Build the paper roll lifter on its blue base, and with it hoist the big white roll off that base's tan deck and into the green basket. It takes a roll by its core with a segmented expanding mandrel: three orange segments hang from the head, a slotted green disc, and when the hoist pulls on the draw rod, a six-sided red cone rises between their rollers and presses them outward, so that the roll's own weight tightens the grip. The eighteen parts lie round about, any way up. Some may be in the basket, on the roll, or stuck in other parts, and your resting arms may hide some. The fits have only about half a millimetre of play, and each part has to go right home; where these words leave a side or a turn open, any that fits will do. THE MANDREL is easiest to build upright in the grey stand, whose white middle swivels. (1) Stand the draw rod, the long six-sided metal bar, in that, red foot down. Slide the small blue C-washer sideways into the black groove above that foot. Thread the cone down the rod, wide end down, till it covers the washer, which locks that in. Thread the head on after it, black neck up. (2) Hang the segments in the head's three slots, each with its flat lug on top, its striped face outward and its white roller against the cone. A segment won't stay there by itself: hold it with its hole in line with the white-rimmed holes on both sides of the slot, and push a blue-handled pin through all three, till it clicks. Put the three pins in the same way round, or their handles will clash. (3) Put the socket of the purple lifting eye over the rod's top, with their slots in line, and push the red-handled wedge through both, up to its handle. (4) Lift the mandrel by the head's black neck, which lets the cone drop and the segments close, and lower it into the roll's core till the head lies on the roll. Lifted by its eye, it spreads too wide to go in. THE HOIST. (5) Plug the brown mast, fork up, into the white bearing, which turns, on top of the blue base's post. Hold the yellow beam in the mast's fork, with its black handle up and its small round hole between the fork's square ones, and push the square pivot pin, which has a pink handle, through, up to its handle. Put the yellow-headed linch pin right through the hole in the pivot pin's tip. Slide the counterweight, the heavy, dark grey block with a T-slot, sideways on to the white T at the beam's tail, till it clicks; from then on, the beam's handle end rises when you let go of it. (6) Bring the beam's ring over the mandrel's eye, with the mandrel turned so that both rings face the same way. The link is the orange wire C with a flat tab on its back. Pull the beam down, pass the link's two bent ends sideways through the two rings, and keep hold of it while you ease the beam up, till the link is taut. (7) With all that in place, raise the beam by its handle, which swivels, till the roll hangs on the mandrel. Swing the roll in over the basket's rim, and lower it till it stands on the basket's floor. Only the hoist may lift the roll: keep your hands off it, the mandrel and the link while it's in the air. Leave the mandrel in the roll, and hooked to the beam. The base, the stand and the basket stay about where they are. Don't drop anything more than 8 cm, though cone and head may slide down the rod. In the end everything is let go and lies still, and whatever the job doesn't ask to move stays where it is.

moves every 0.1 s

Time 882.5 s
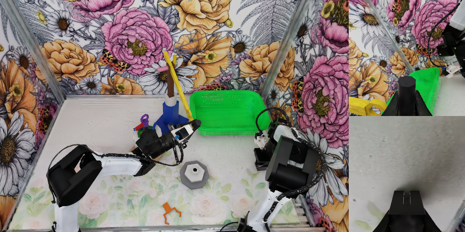C550 R602718356499600499600501508036 L527655367584478550554551433020

R494482494498498503490 L494485494481498496490
R494478499501499503490 L489474488477499493490
R496477505504498502490 L483467485478500490490
R497476509506498502490 L478465485482500489490
